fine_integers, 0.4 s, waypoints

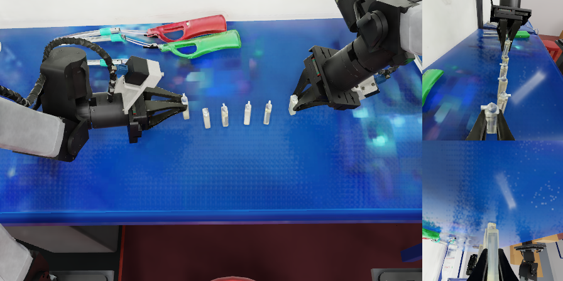R 305 -103 60, -8 57 -82, -97 -22 -6, 14. L 302 97 70, 19 -95 -24, -97 -21 6, 13. Camera -32 15 702, 39 4 -92, 0 -100 -5
30495,-10263,6021,-20834,16407,6049,1354,30239,9707,7000,15767,-12082,11761,1334

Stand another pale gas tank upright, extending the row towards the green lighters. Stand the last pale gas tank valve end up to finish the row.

30101,-9625,4650,-20149,16986,7158,0,29708,9520,7172,14979,-12271,12215,0
